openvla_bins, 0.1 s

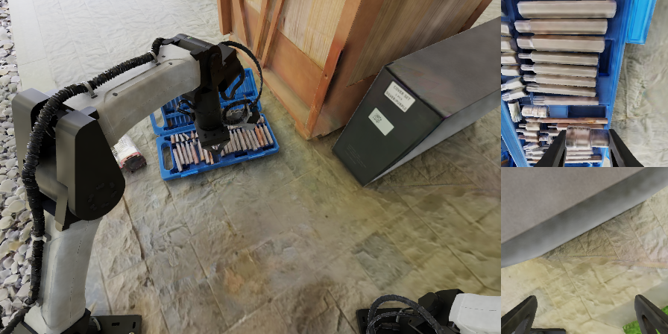R 478 -75 350, -2 5 100, 100 -2 3, 94. L -90 -57 601, 0 51 86, 32 82 -48, 39. Camera 561, 1 -50 -86

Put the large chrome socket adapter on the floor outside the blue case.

128 128 128 128 128 128 255 128 128 128 128 128 128 77
